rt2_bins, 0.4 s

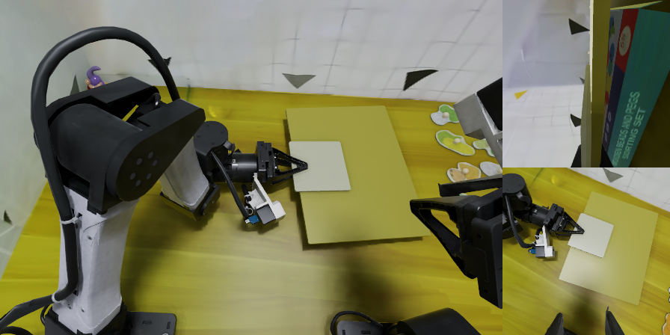R 147 -170 290, 57 27 -77, 42 -91 0, 31. L 295 -79 52, 7 -99 -10, -3 9 -100, 8. Camera 52 0 549, 44 3 -90, 4 -100 -1

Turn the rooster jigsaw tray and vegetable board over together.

0 128 128 128 128 128 128 168 128 128 124 142 129 128 121
